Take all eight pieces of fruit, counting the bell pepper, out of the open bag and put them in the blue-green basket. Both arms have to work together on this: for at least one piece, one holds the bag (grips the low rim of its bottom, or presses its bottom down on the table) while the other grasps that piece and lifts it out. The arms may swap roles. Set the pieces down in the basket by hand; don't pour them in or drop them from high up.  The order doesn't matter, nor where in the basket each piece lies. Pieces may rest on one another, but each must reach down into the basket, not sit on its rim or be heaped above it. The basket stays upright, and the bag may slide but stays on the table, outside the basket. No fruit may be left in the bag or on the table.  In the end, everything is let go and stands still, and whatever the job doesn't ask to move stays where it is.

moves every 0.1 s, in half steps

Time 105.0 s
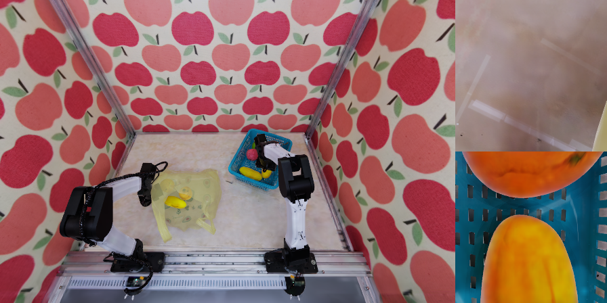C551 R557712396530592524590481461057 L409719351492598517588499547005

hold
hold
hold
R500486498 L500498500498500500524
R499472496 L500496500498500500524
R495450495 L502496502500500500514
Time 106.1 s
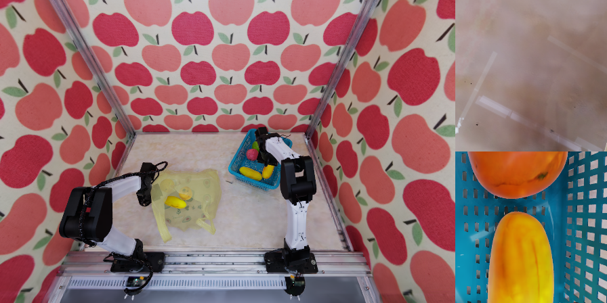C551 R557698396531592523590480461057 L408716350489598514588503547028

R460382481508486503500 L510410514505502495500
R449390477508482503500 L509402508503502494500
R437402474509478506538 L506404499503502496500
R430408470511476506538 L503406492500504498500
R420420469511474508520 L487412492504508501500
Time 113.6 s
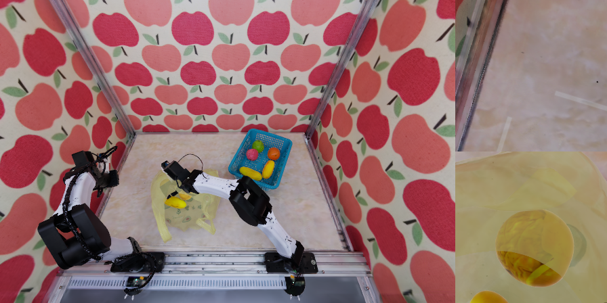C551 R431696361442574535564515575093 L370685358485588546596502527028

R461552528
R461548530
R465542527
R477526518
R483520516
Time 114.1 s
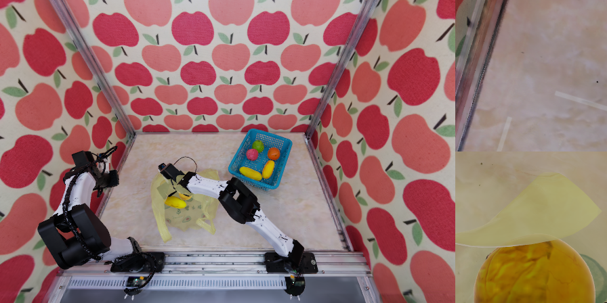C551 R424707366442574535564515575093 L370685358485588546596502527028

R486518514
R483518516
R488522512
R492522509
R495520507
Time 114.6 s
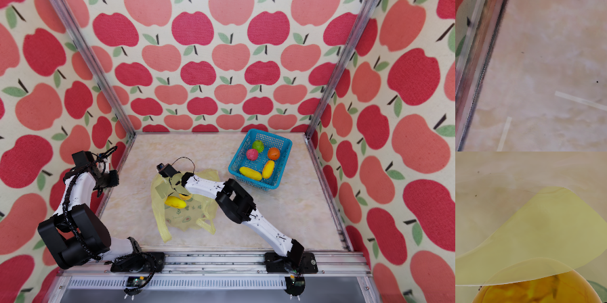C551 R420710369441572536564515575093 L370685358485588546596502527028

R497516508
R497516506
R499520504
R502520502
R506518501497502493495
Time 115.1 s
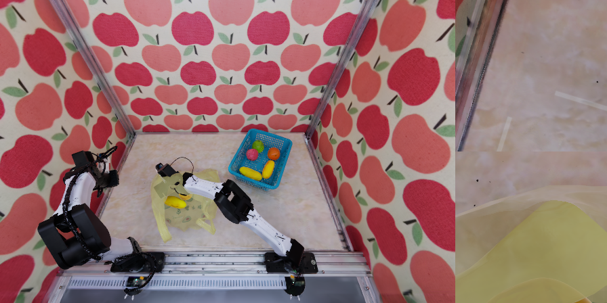C551 R418712370440571536564515576093 L370685358485588546596502527028

R510516500497502493495
R511512498497502495493
R509512497497500495493
R509512497497500495493
R511512498497500495493
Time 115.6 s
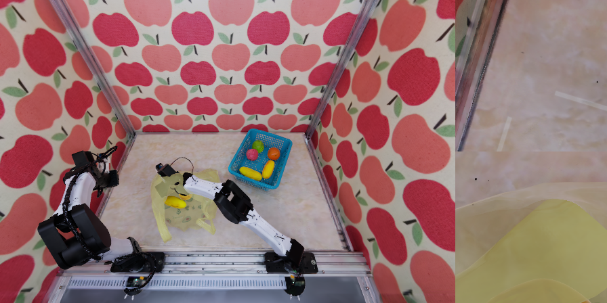C551 R417712370440572536564515575081 L370685358485588546596502527028

R511512498497502495493
R511512498497502495493
R511512498497502495493
R511512498497500495493
R511510498497500495493
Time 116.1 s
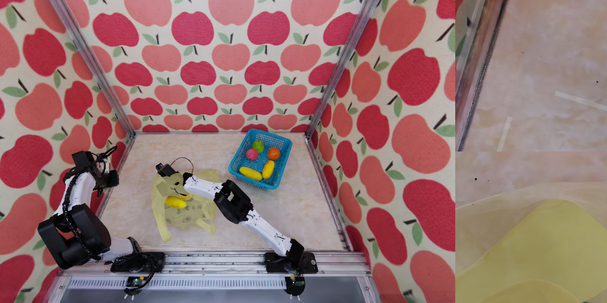C551 R417712370440572536564515575069 L370685358485588546596502527028

R511510498497500495493
R511512498497500495493
R510512500497500495493
R511510498497500495493
R510510500497500495493
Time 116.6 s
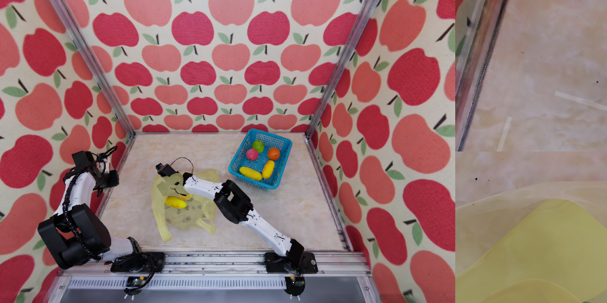C551 R417712370440572536564515575062 L370685358485588546596502527028

R510512500497502495495
R511512498497500495495
R510510500497502495506
R510510500
R510510500
R510512500497500493500
R510510500
R508510499
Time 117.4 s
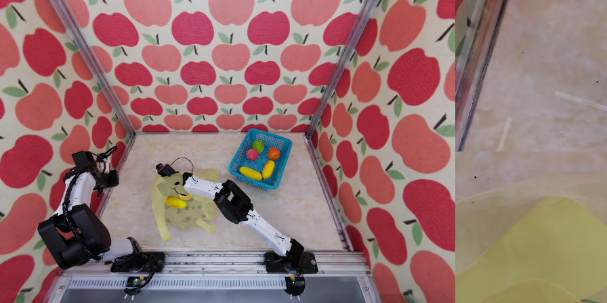C551 R418712370441572536564516575062 L370685358485588546596502527028

R508510499
R508510501
R508510501
R506510501
R506510501
R510496500
R512484498
R517462495
R522440491
R528412490
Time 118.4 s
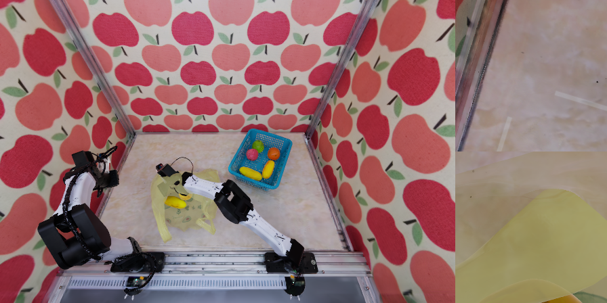C551 R419712369443574534564515575062 L370685358485588546596502527028

R534386491502502500500
R537368494
R543364497506504503500
R553376500504506501500
R564394506502508498500
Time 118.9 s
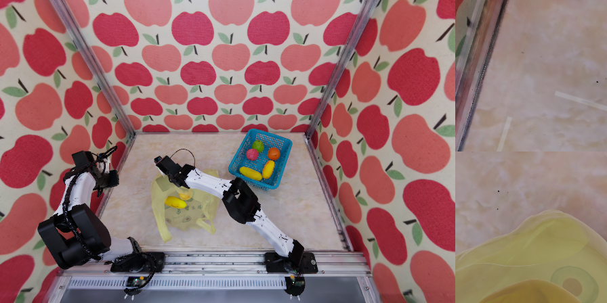C551 R423693367442573535564515575062 L370685358485588546596502527028

R579412513501510496500
R588422520503510494500
R595426526503510496500
R595430528505510497500
R594436530507510497500
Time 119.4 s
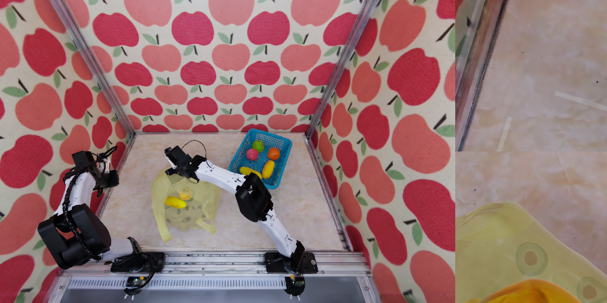C551 R438684371446575538570514570062 L370685358485588546596502527028

R594442530507508497500
R595452528507508497500
R596458530507508497500
R594460530507508497500
R592460531508506499500
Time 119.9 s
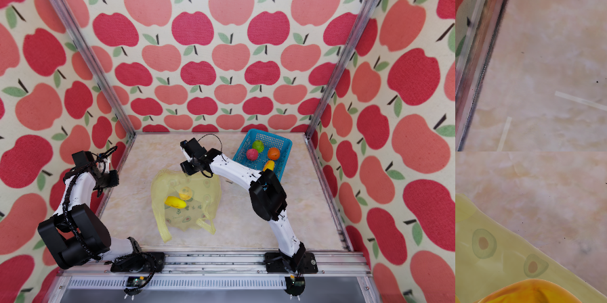C551 R455680378452577543576512564062 L370685358485588546596502527028

R590460531508506499500
R588460531510506500500
R586458532510506500500
R586460530510506500500
R586460530510506502500
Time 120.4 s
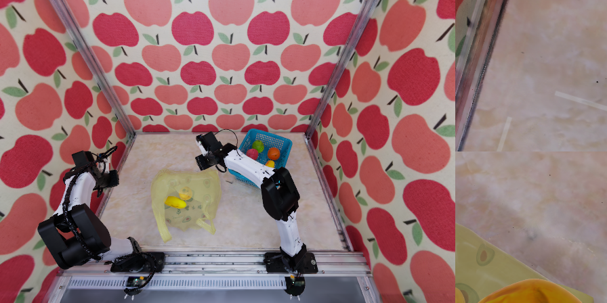C551 R472678385458578547580509559062 L370685358485588546596502527028

R586464530510506500500
R584462530510506500500
R584464530510506500500
R585464528508506499500
R587466526508506499500
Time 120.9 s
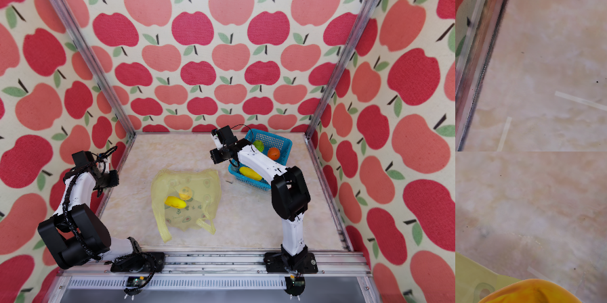C551 R489676393463577551585506552062 L370685358485588546596502527028

R587466526509504497500
R588470520507504497500
R586472520507504497500
R589476516505504497500
R589478516503504496500
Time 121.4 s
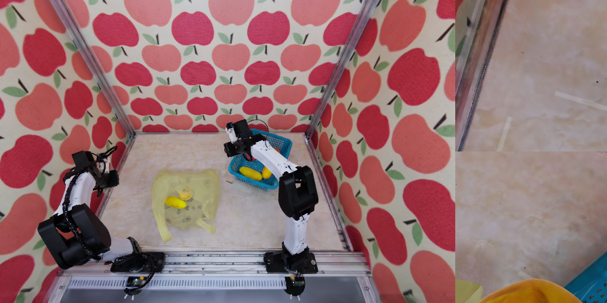C551 R506674401467576556589504546062 L370685358485588546596502527028

R587478514503504494500
R587482514503504494500
R585484516505502497500
R582490517505502497500
R582498517505502497500
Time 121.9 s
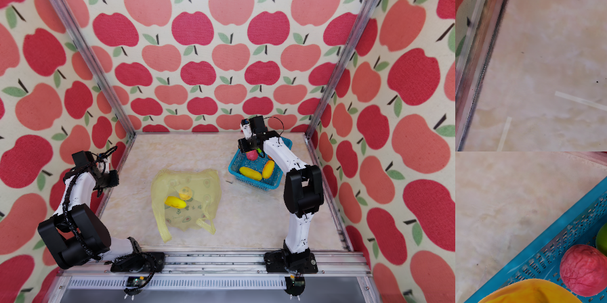C551 R523674407473577558591502540062 L370685358485588546596502527028

R576512517505502497500
R570526518503500496500
R564544519503500496500
R559554522503500496500
R554572519503500496500
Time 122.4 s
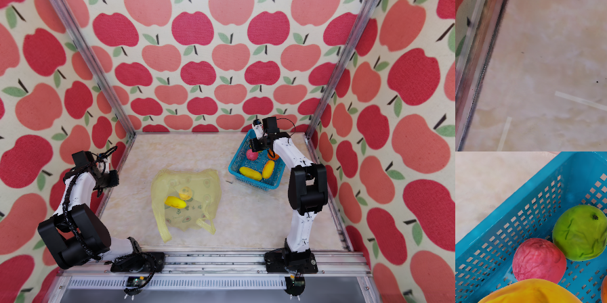C551 R536678411477577560593500536062 L370685358485588546596502527028

R550580518503500496500
R542580517
R538578518
R530574515506498499500
R524568512506496501500
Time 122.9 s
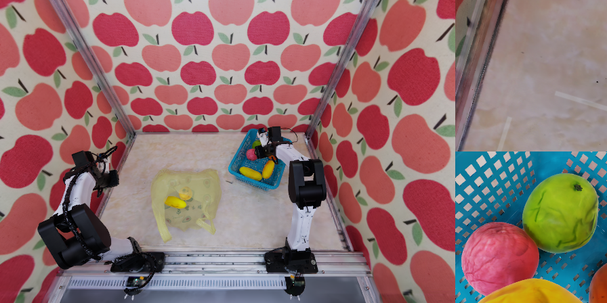C551 R545697413479578559594499534062 L370685358485588546596502527028

R515546510506496501500
R513536510506496501500
R513530508506496501500
R514534502
R512538498
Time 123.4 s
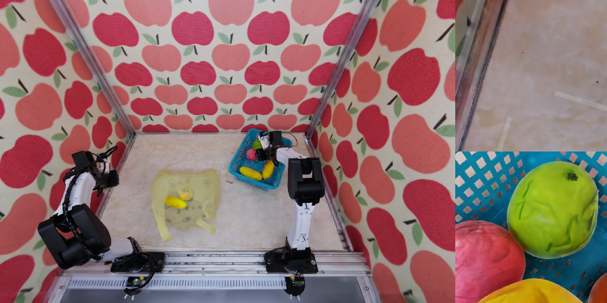C551 R548703415479577561594499535062 L370685358485588546596502527028

R511536496
R509530497
R509526497
R511526496
R511528494
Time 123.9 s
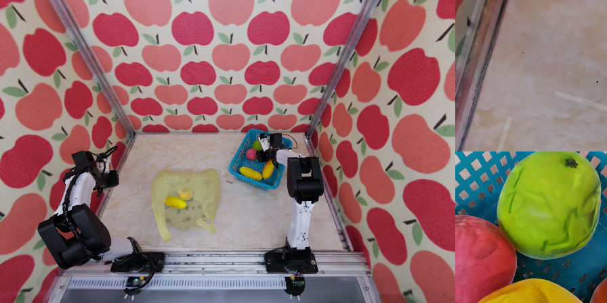C551 R548707416478576561594499535062 L370685358485588546596502527028

R509528493
R508524491498498498518
R506520491498498498518
R506518489496498499511
R506520487
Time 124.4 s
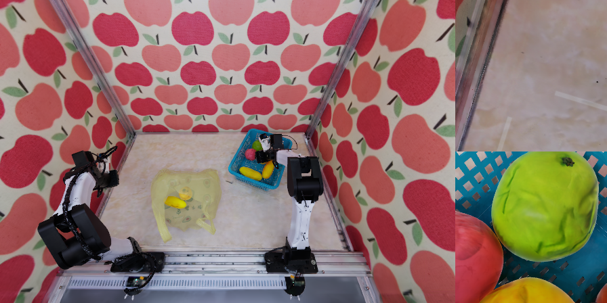C551 R549708417478576562594498535078 L370685358485588546596502527028

R506520487
R506520487
R506518487
R506520487
R504518488
R504516490
R504514490
R504514490
R504514490
R504514490
R504514490
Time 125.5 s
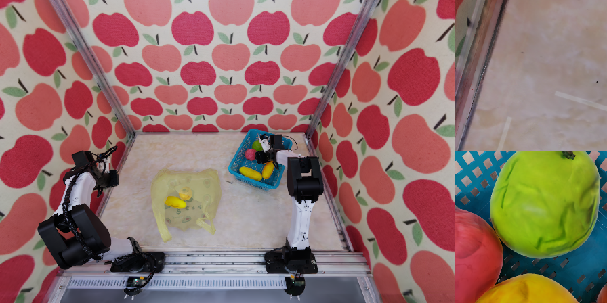C551 R549709416478576561594499535078 L370685358485588546596502527028

R504514490
R503510494
R501504496
hold
hold
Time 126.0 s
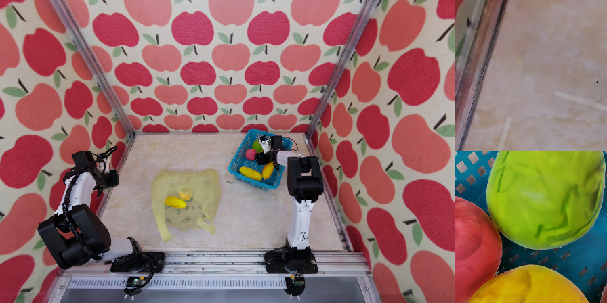C551 R550711415478577560593499535078 L370685358485588546596502527028

hold
R500484498
R501472494
R504448490
R504426487
R505396483
R505372485508500499500
R501364484508500499500
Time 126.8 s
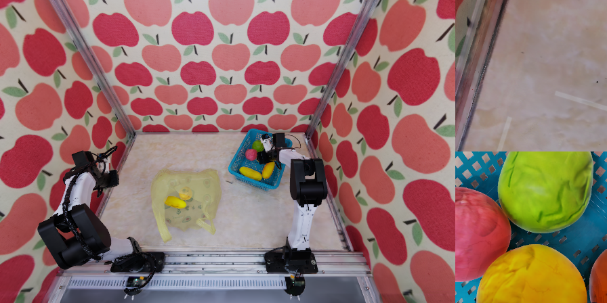C551 R550705411478579558594500535078 L370685358485588546596502527028

R497364483506502501500
R488374474
R478382464500504502500
R463394453498508502512
R451402450496510501512
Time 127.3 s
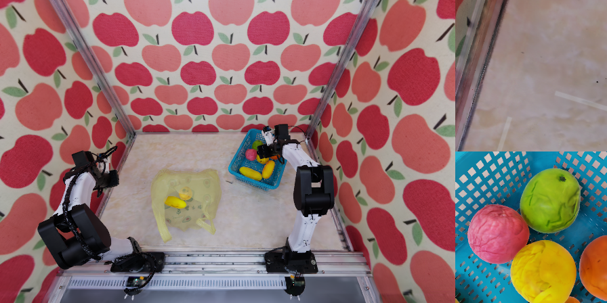C551 R548685406478578558594500535087 L370685358485588546596502527028

R442414446496512501506
R442424444496514501500
R442436444498516500500
R440444444498518500500
R438458443498518502500
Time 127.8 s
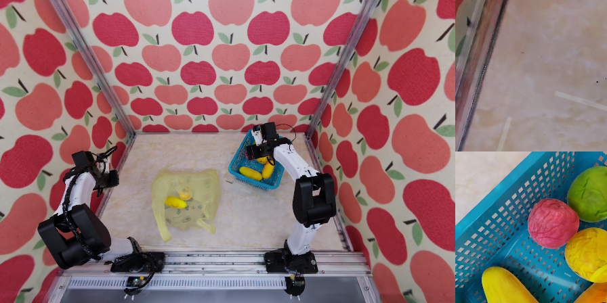C551 R533677397479580556594502533090 L370685358485588546596502527028

R439472441496520501500
R443484440494520501500
R443486442494522501500
R445482442494522501500
R446478445496524501500
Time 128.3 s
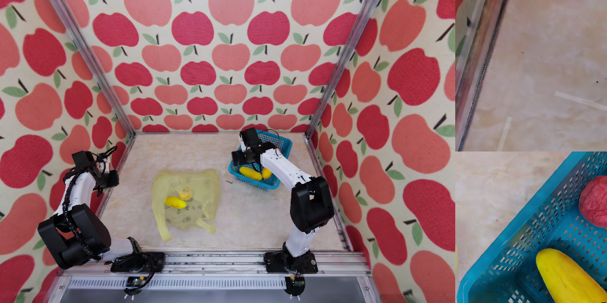C551 R517678386480583552596505528090 L370685358485588546596502527028

R446478445496524501500
R446474447498524502500
R446472449497524504500
R445468453499524504500
R442468456499524504500
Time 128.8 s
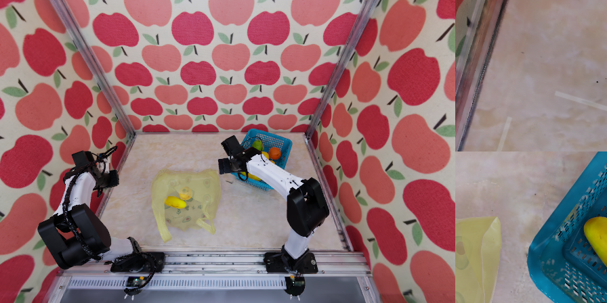C551 R504679376483586548597507522090 L370685358485588546596502527028

R440472460499524504500
R440480458498522502500
R444488458496522499500
R444488456496522499500
R442484458498524500500
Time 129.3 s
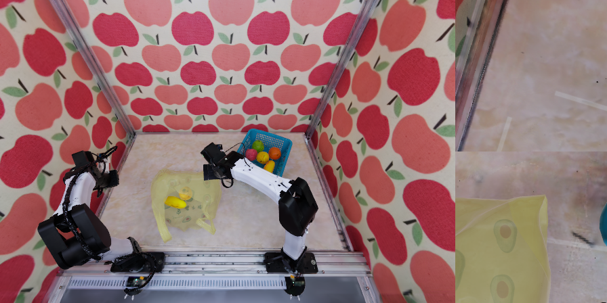C551 R487678366483587546598511515090 L370685358485588546596502527028

R442484456498522500500
R444484456500522500500
R446486457500522500500
R446486457500522500500
R444488458500520500500
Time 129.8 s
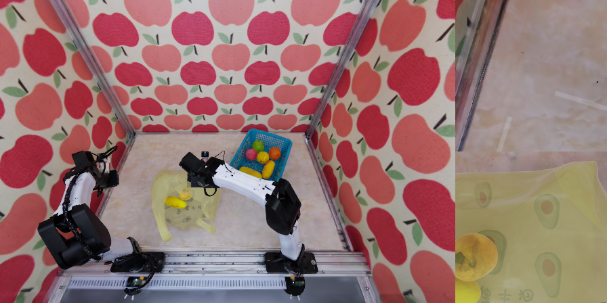C551 R473679357484588544599514509090 L370685358485588546596502527028

R444488458500520500500
R446494461500518498500
R445496463500518498500
R453502468501516496500
R460506473503514496500
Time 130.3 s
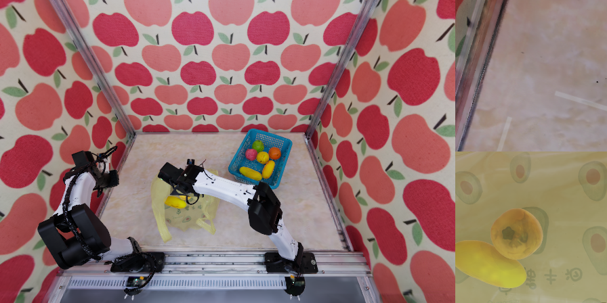C551 R458681348483590541599517503090 L370685358485588546596502527028

R480502485505514495500
R489502492505512495500
R490500498507510495500
R488500500507508495500
R494496501507506495500
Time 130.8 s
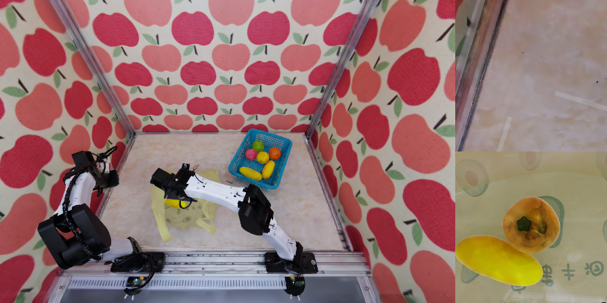C551 R451686345485590540599517499090 L370685358485588546596502527028

R500496502507506495500
R503496505507506495500
R501496506509506495500
R499498506509506495500
R499500508509504497500
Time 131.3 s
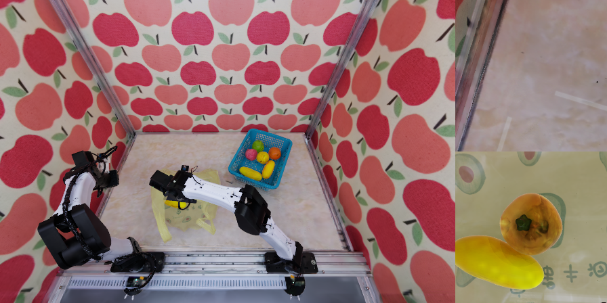C551 R451688345487591540599515498090 L370685358485588546596502527028

R496496510508504499500
R498492510510504500500
R503494509509504497500
R505494507509504495500
R507496507507504495500
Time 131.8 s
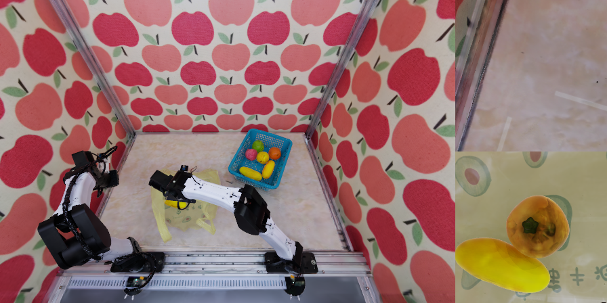C551 R449689346485590540599517498090 L370685358485588546596502527028

R507494507507504495500
R507492505507504495500
R507492505507504495500
R507490505507504495500
R507490505507504495500
R507490507509504495500
R507488507509504495500
R507488507509504495500
R507488505509504495500
R507488505509504495500
R507488505509504495500
R507488505509504495500
R507488505507504495500
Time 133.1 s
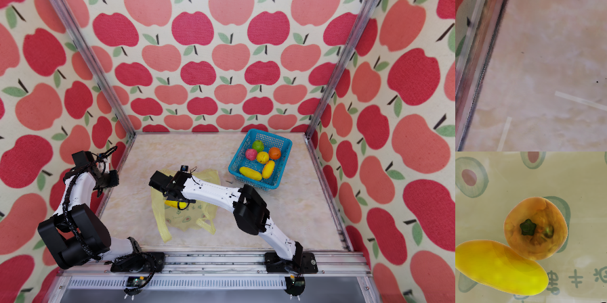C551 R449689346486590541599516498090 L370685358485588546596502527028

R505490505507504497500
R504490503
R504494501
R504494499
R504494499
R504494499
R504494499
R504494499
R504494499
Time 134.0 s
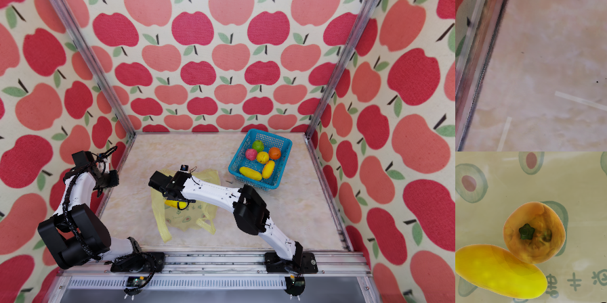C551 R450689347487589543599515497090 L370685358485588546596502527028

R501506504
R500516510
R497534520
R495552530
R492574535
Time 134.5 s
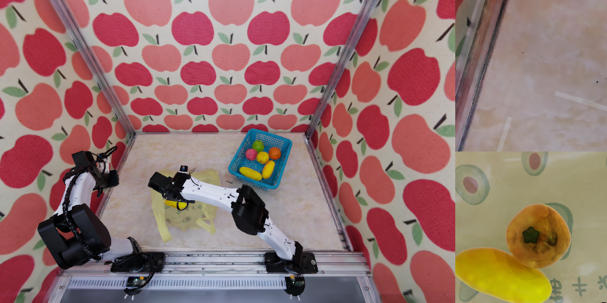C551 R449692348487589544599516497090 L370685358485588546596502527028

R495584544
R493582543
R492572539
R492550527
R490542523
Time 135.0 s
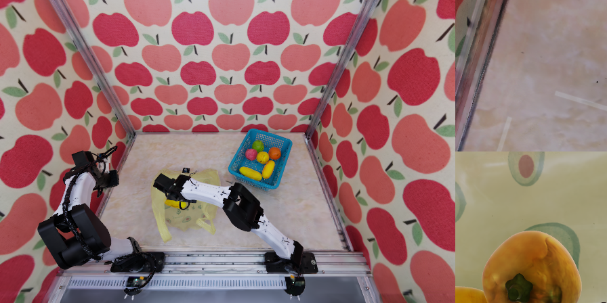C551 R448704354489589544599514496090 L370685358485588546596502527028

R493538521
R495540519
R497540520
R497536516
R498532514
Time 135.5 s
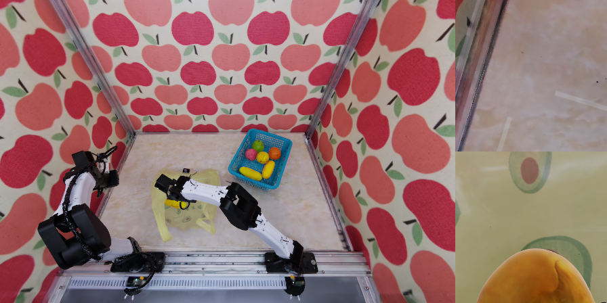C551 R447709356489589545599514496090 L370685358485588546596502527028

R498526512
R498526514
R498526514
R498524512
R498520510496498501495
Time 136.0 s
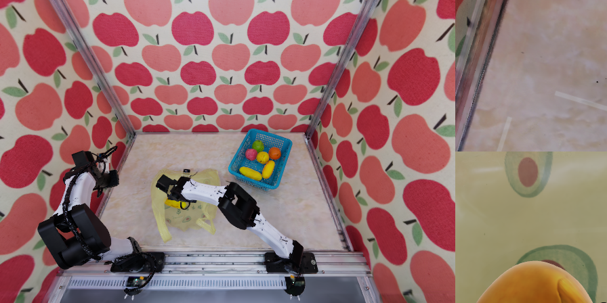C551 R447712358489589545599514496089 L370685358485588546596502527028

R499514506496498501495
R497510506498496502493
R497508506498496502493
R497508506498496502493
R499508506496498501493
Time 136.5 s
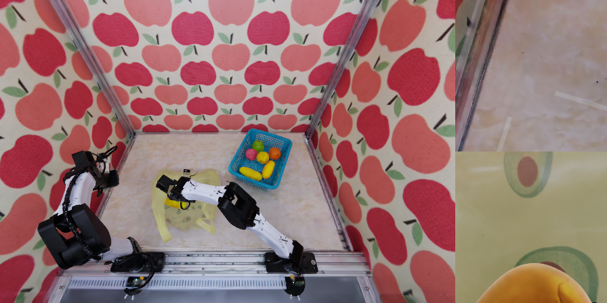C551 R447713358489589545599514496077 L370685358485588546596502527028

R497508506496498501493
R497508506496498501493
R499508506497498504493
R499506506497498504493
R499504504497498504493
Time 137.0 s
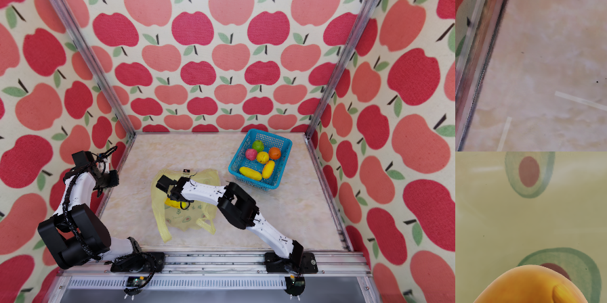C551 R446713358489589545599514496066 L370685358485588546596502527028

R501506504496498501493
R501506504496498501493
R501506504496498501493
R501506504496498501493
R501506504496498501493
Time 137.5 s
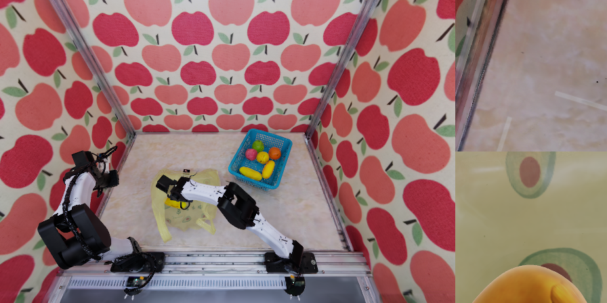C551 R446713358489589545599514496056 L370685358485588546596502527028

R502506502496498501493
R502506502496498501495
R500504502498498502495
R500504500498498500506
R500504500
R500504500
R500504500
R500504500
R500504500
R500504500
R500504500
